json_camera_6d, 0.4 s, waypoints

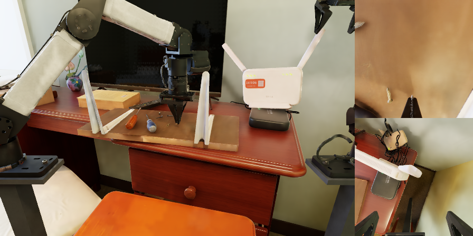R 462 -262 624, 2 68 74, 100 0 -3, 95. L 2 6 685, 0 94 34, 96 9 -25, 2. Camera 289, -1 -94 -35
{"right": {"position": [0.462, -0.262, 0.624], "rotation": [0.024, -0.735, 0.677, 0.999, 0.002, -0.032], "gripper": 0.095}, "left": {"position": [0.002, 0.006, 0.685], "rotation": [0.266, -0.328, 0.907, 0.964, 0.088, -0.251], "gripper": 0.002}}

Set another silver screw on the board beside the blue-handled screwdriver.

{"right": {"position": [0.462, -0.262, 0.624], "rotation": [0.024, -0.736, 0.677, 0.999, 0.003, -0.032], "gripper": 0.095}, "left": {"position": [0.002, 0.010, 0.689], "rotation": [0.253, -0.337, 0.907, 0.967, 0.079, -0.241], "gripper": 0.000}}
